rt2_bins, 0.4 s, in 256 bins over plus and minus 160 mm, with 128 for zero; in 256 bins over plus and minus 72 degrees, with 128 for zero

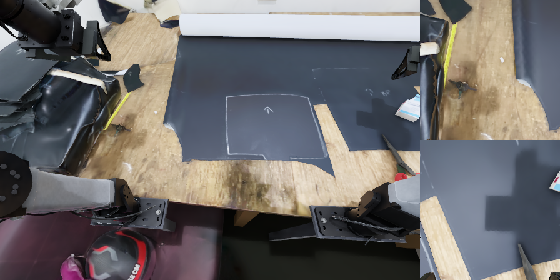R 344 -472 196, 29 -5 -96, -28 -96 -3, 85. L 271 352 321, 48 0 -88, 0 -100 0, 92. Camera -71 48 532, 52 7 -85, 5 -100 -5

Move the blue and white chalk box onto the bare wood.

0 148 62 79 131 137 109 22 128 128 128 128 128 128 0
